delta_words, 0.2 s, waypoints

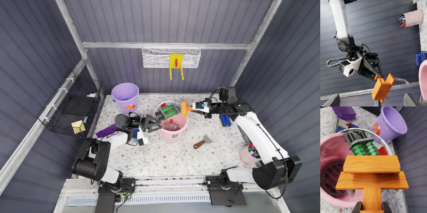R 189 563 458, -78 51 37, 5 -54 84, 22. L -4 583 366, 99 -7 -15, 10 97 23, 74. Camera 878, 1 76 64, 100 -1 0

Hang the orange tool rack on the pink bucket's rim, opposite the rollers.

R left 32 up 8 near 26 tipnear 4 ccw 7 tipleft 8 close 22 L right 4 down 2 tipnear 2 open 1
